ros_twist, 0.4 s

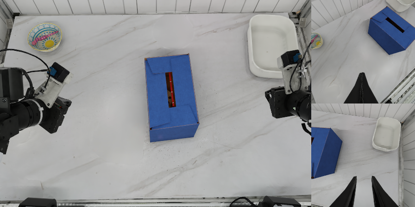R 297 -305 218, 62 11 -78, 18 -98 0, 35. L 268 230 220, 51 -38 -77, -58 -81 1, 0. Camera -7 6 846, 40 0 -91, -1 -100 0

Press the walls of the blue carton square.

finished: true
